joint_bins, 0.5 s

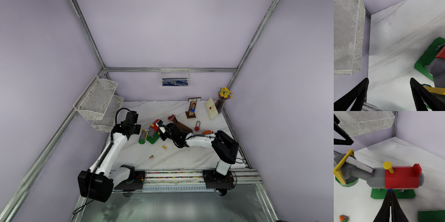R joints 56 103 59 16 4 2, 298 111 140, 55 68 -48, 78 -63 1, 0. L joints -11 65 58 -51 -23 1, 289 313 202, 56 29 -78, 0 -94 -35, 85. Camera -125 63 892, 63 -2 -77, -1 -100 1

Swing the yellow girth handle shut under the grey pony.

126 149 121 157 126 127 0 128 128 128 128 128 128 228
